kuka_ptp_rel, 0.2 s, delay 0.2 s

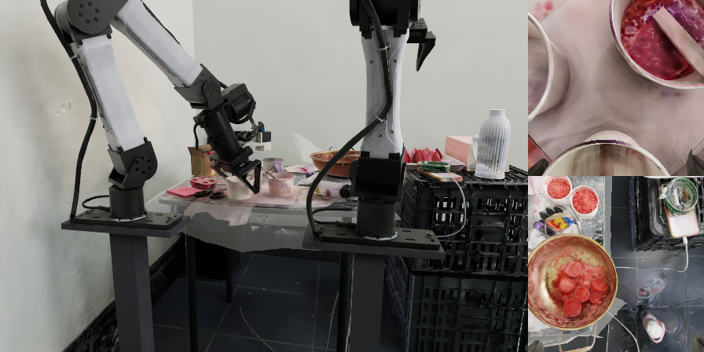R joints -13 77 99 -85 -5 -12, 270 -275 305, 46 -1 -89, 2 -100 2, 92. L joints -39 74 33 -23 2 3, 213 54 35, 32 -29 -90, -67 -74 0, 88. Camera -653 -174 248, 96 20 -21, 20 -98 0

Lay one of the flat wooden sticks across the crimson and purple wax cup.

L: PTP_REL {A1 -0.96, A2 -2.04, A3 8.95, A4 -14.69, A5 -1.48, A6 -5.43}
L: GRIP(87.6)
